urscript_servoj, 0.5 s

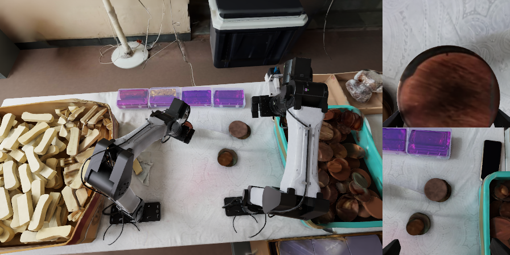R joints -13 77 97 -84 -5 -11, 275 -277 292, 44 -1 -90, -1 -100 0, 95. L joints -32 97 64 -38 0 -2, 317 35 67, 29 -17 -94, -50 -87 0, 94. Camera -86 -7 872, 47 -1 -88, -6 -100 -2
servoj([-0.2288, 1.3474, 1.6893, -1.4669, -0.0916, -0.1964]) # right
rq_move(0) # right
servoj([-0.5565, 1.6916, 1.1224, -0.6645, -0.0051, -0.0385]) # left
rq_move(3) # left

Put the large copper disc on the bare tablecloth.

servoj([-0.6596, 1.7824, 1.1414, -0.5992, -0.0011, -0.0349]) # left
rq_move(19) # left
